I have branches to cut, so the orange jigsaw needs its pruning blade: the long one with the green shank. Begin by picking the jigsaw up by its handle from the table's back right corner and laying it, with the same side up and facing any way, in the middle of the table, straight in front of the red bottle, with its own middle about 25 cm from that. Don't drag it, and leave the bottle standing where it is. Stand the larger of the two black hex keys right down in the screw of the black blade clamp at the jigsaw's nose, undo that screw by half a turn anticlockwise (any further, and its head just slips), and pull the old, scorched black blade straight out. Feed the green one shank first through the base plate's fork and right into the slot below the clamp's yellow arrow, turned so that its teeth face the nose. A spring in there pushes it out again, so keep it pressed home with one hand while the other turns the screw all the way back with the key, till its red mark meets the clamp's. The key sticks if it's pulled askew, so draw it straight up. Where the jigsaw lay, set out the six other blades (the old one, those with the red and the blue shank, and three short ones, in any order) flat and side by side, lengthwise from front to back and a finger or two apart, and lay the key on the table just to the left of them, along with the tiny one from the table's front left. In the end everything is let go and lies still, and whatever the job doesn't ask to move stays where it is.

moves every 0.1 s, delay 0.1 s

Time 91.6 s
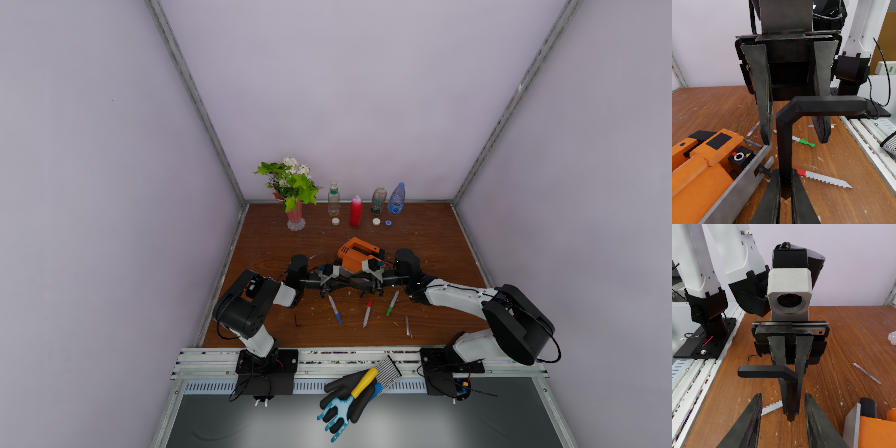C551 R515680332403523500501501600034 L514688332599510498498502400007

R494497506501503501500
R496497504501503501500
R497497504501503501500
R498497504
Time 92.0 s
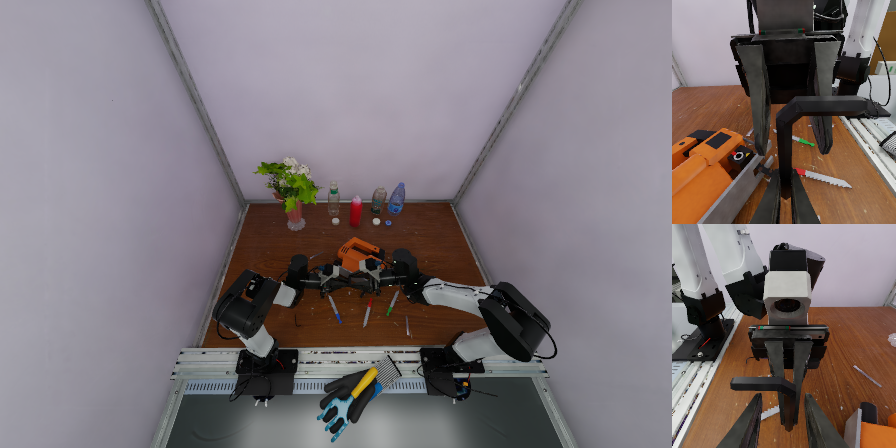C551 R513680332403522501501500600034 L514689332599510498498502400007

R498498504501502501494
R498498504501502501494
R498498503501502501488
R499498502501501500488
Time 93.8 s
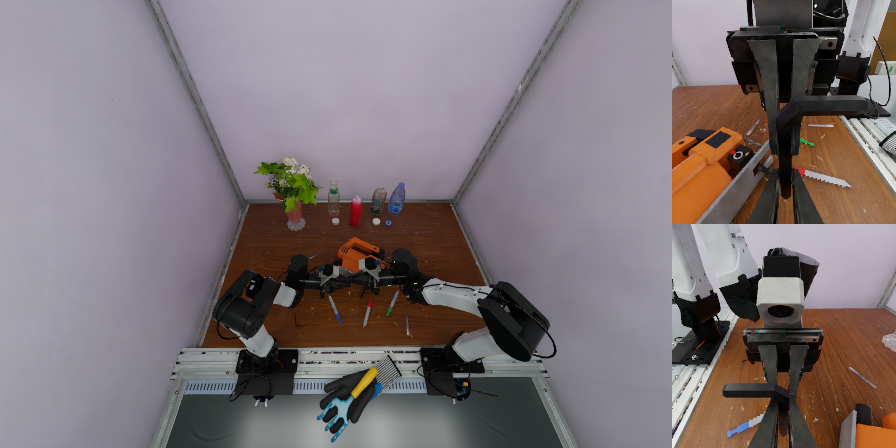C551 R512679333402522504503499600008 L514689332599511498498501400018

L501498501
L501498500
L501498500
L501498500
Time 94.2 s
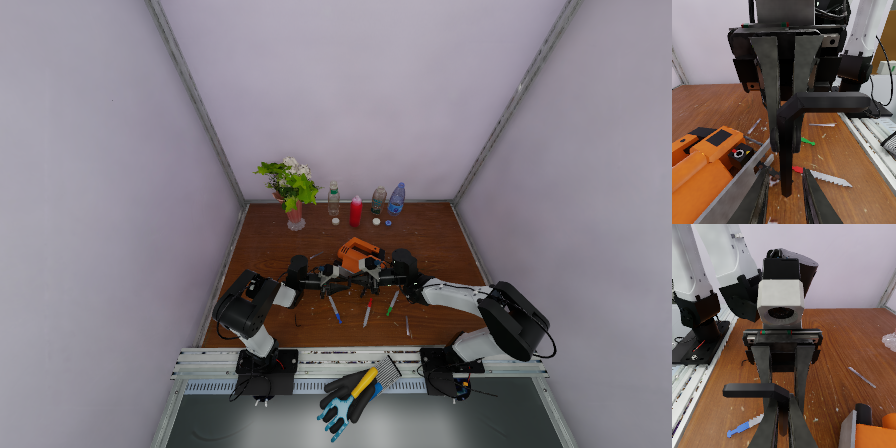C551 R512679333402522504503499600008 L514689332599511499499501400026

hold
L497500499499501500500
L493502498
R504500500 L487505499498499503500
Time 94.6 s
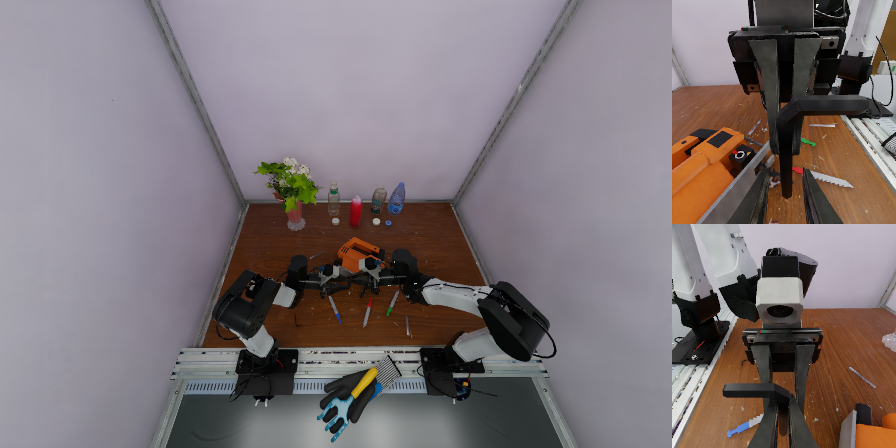C551 R512679333402522504504499600008 L514689332599511499499502400026

R508499500 L482508500496498504500
R516498505499506500494 L480511502495493508500
R523497509499512500494 L480515503494490510500
R532497518499524500494 L483518503493486513500
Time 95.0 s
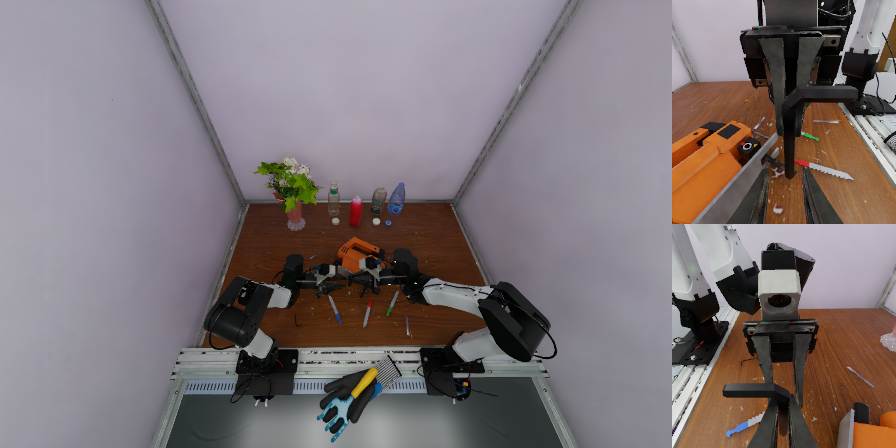C551 R514679334402521506506499600008 L510688333599514504504502400026

R537499525499533500494 L485520506493482516500
R539500532499542500494 L487522508493480517500
R540500538499549501494 L488522508493479517500
R540501539500551503494 L492523507492481516500
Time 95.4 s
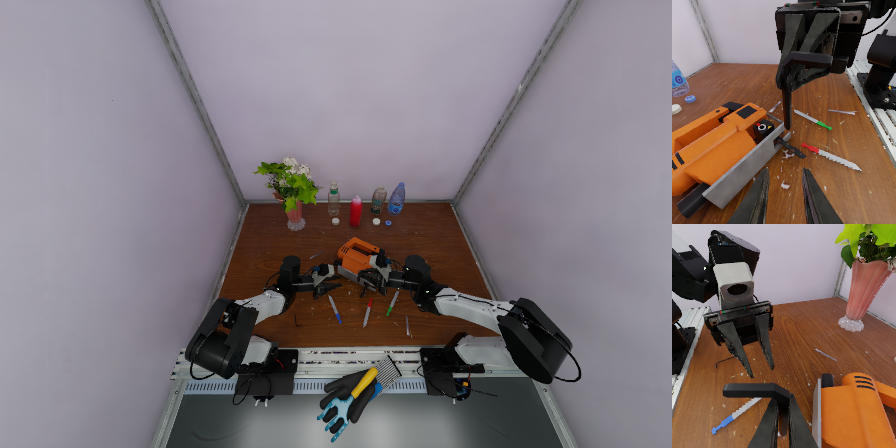C551 R523678340409523534535500594008 L506689335595525520520502402026

R540503538501552503494 L494522508492481515500
R538507535501547503494 L498522510492483513500
R536508532502543504494 L500520512493484512500
R529512525502532503494 L503517513493486510500
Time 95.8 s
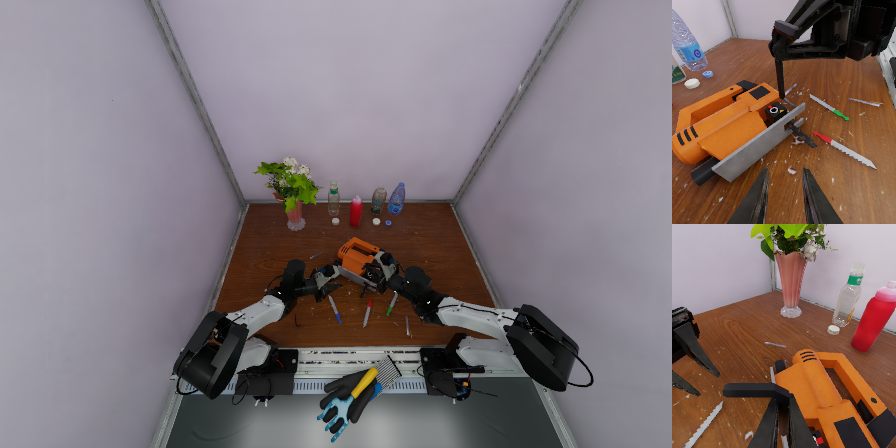C551 R531680348431523569571500570008 L506693336587537533534503406026

R522517517502523502494 L505513513495488508500
R516513509502514501494 L505508512496492506500
R510509504502508501494 L504506510497494504500
R507502501502504502494 L502504508497496503500
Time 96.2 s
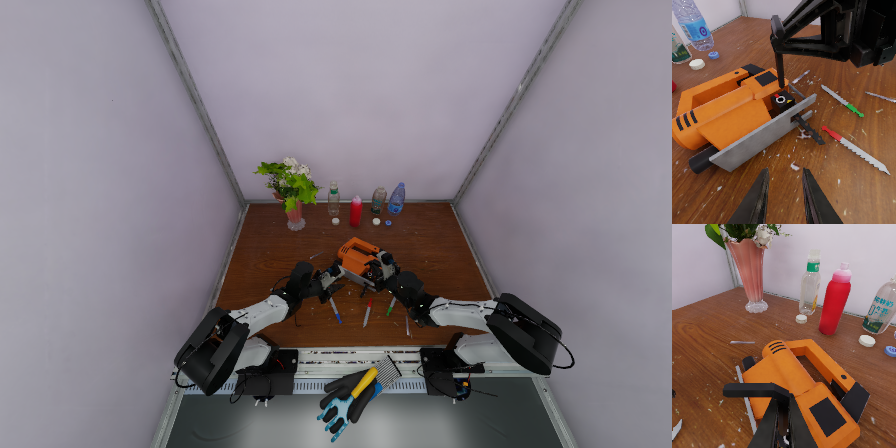C551 R536687353448524582584500554008 L508696337581545539542502409026

R505500500502503502494 L502503506498498502500
R505500499 L501502505
R505501498 L501501504
R505502498 L502501503
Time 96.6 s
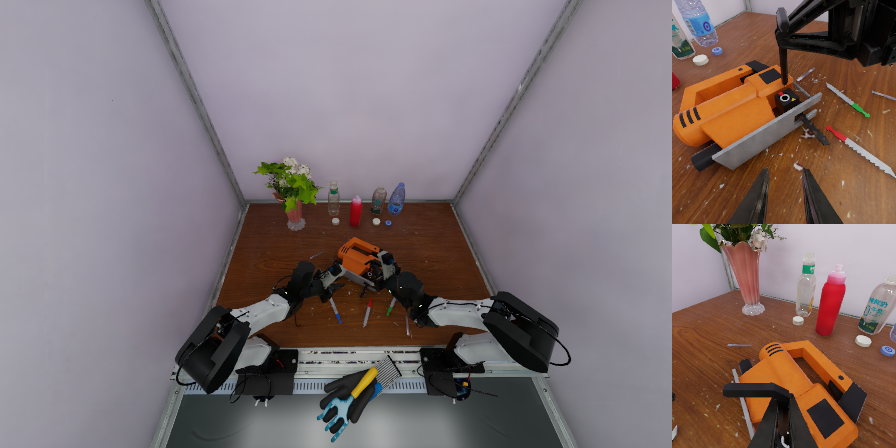C551 R536686354449523583585500552008 L508697338579546540544502410026

R505503498 L502501503
R504502498 L501501503
R502500499
hold
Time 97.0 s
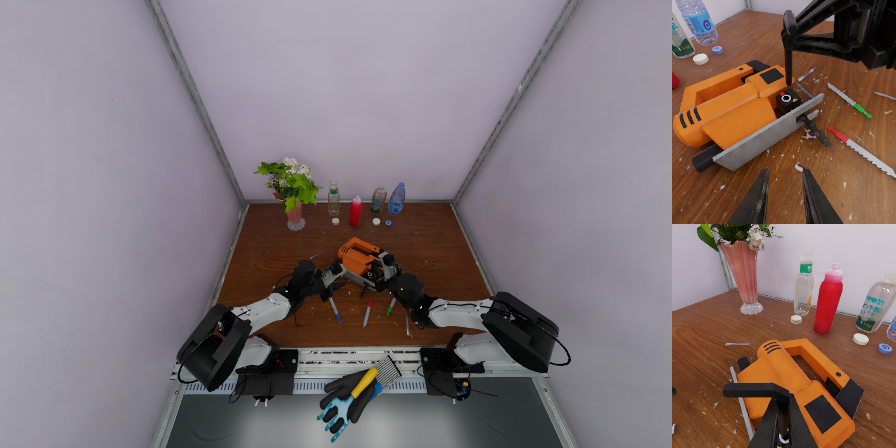C551 R537687353450522584586500551008 L508697339579547540544502410026

hold
hold
hold
hold
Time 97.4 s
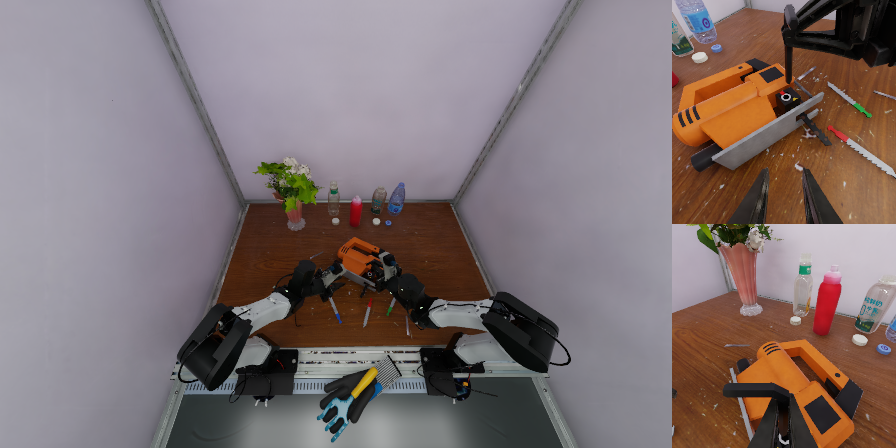C551 R537687353450522584586500551008 L508697339579547540544501410026

R499501501
R499502502500499500494
R499504503501499501494
R499506504
R499508504
R499507503
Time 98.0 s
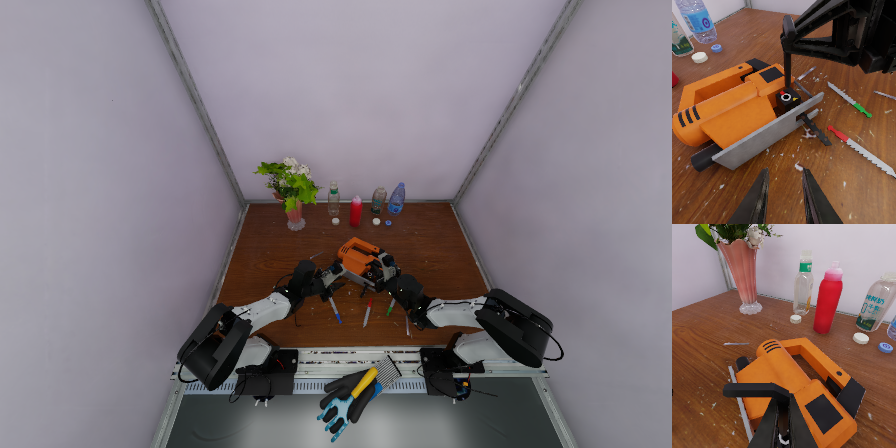C551 R537689353450522584586500551008 L508697339579547540544501410026

R500507503
R500507502
R500506502
R500505502
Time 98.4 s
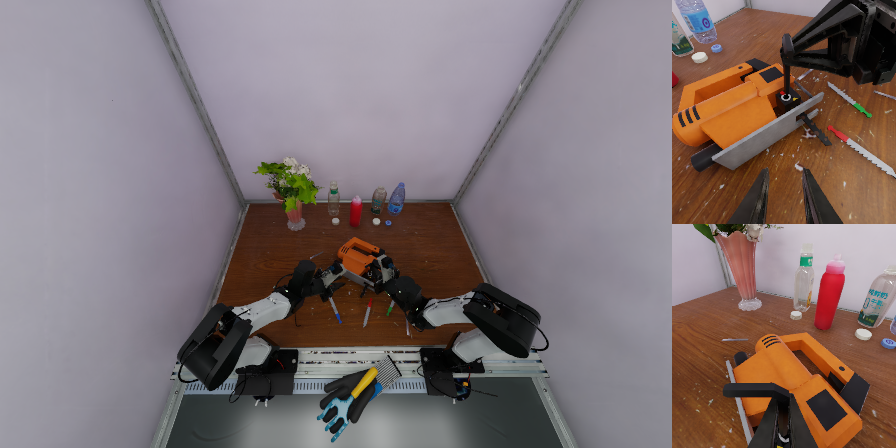C551 R537693354450522584586500551008 L508697339579547540544501410026

R500503502501499500494
R501503502
R501501502
R501502502
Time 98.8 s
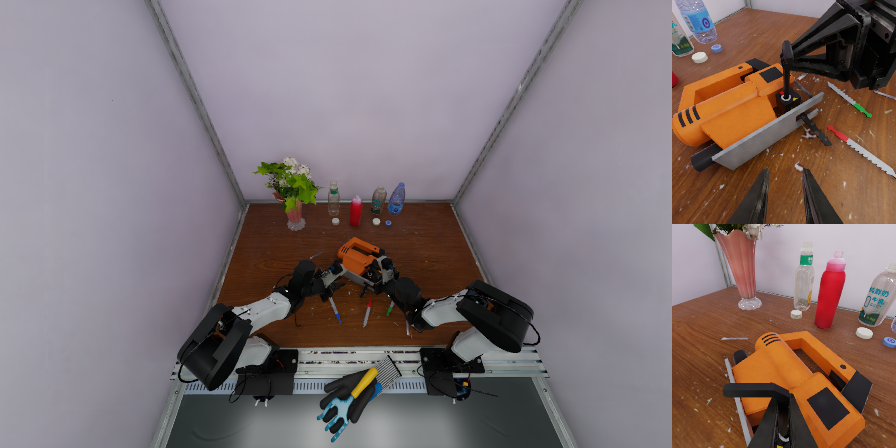C551 R537694354450521584586500551008 L508697339579547540544501410026

R501502502
R501501502
R501502502
R501502502
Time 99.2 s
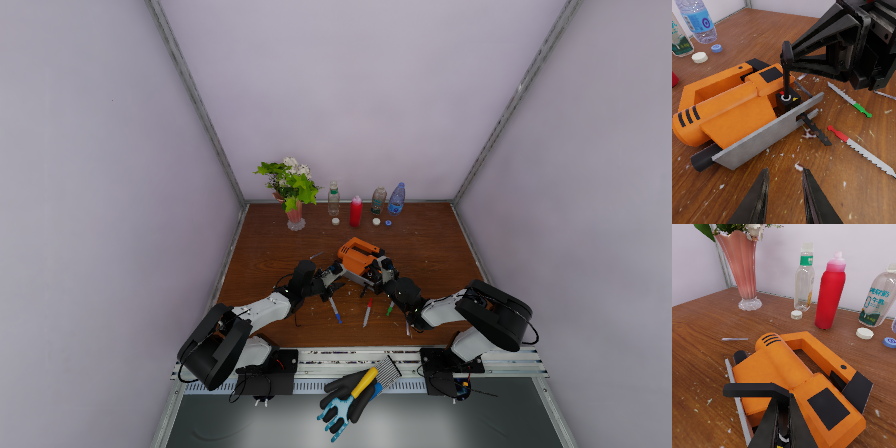C551 R537694354450521584586501551008 L508697339579547540544501410026

R501502501
hold
hold
hold
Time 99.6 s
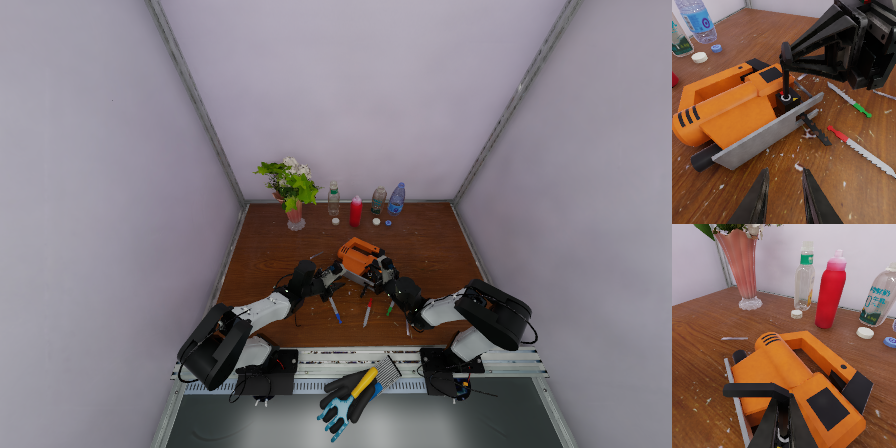C551 R537694354449521584586501552008 L508697339579547540544501410026

hold
hold
R501500501
R501500501
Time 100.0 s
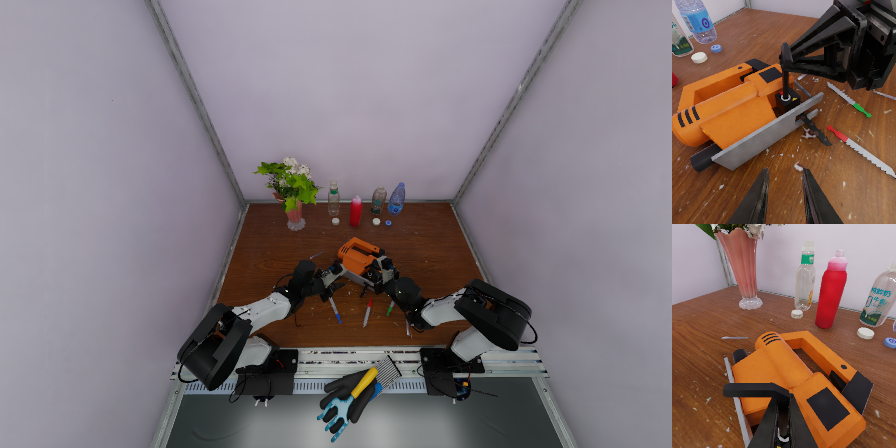C551 R537694354449521583585500552008 L508697339579547540544501410026

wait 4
R500501500499500500494
hold
hold
hold
R500502501
R500503501500501501494
R500504501
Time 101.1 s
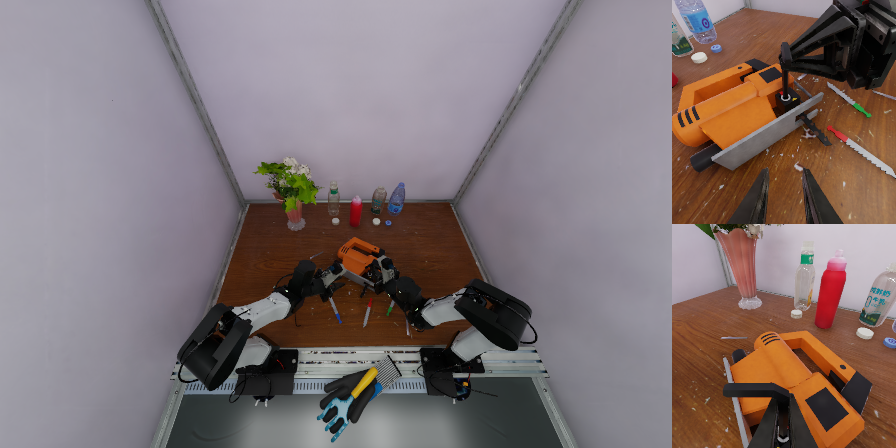C551 R537695354449522583585500552008 L508697339579547540544501410026

R500504500
R500503500
R500504499
R500505499
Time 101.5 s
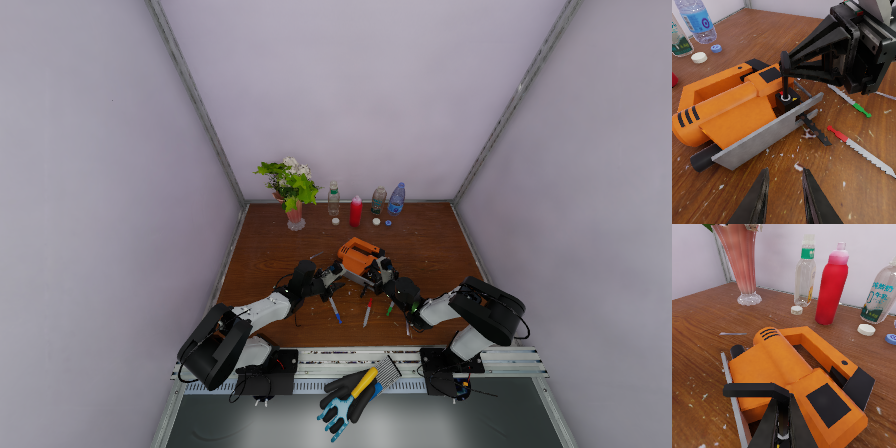C551 R537697354450523583585500552008 L508697339579547540544501410026

R500505498
R500504498
R500506498500500500494
R500506499
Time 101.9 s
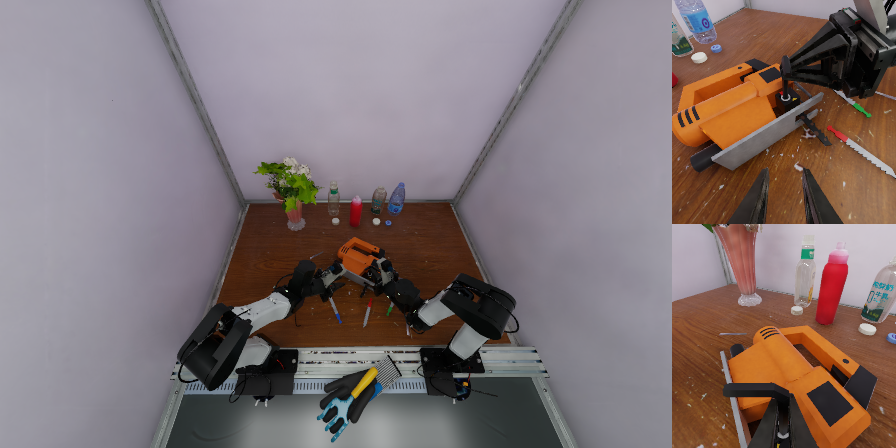C551 R537698354449521584585500552008 L508697339579547540544501410026

R500506499
R500506499
R500506499
R500506499
R500506499
R500506499
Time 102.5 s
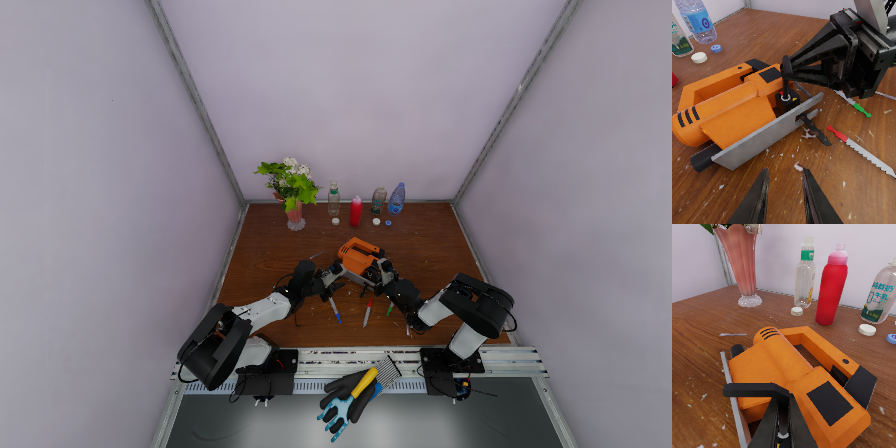C551 R537698354449520584585500552008 L508697339579547540544501410026

R500506499
R500505499
R500505499
R500506499
R500505500
R501505500
R501505500498500499528 L495498500491496497500
R501505500498500499528 L489497499482492494500
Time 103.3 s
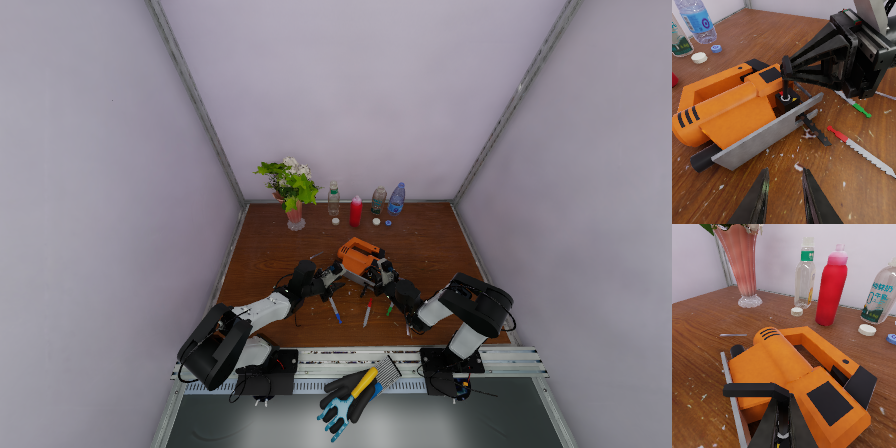C551 R537698354449520584585500552011 L508697339579547539544501410026

R500504500499500499520 L476486502468483488500
R498494500 L465477504457475483500
R498490501502500503500 L454465503447467476500
R499490502502500503500 L448461498439463471500
